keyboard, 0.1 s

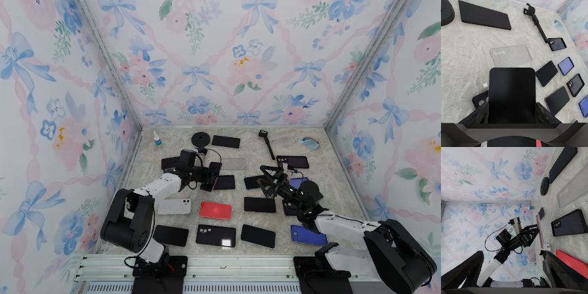R 160 677 404, -76 0 64, 0 100 -1, 91. L -45 781 476, 57 68 47, 82 -41 -41, 68. Camera 885, 0 78 63, 100 0 0

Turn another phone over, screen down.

R> r2 L> d13 r7 s1 k1 q2 l6 x41
